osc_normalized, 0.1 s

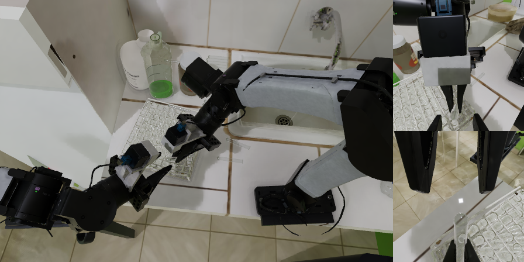R 91 -16 115, -50 61 -61, 77 64 1, 10. L 58 16 174, 59 -72 -36, -79 -61 -6, 34. Camera -113 -43 685, 43 -3 -90, -4 -100 1

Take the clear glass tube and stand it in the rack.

[0.002, 0.002, 0.012, 0.001, -0.006, -0.009, 1.00, 0.002, -0.008, -0.019, 0.000, 0.002, -0.006, 0.28]
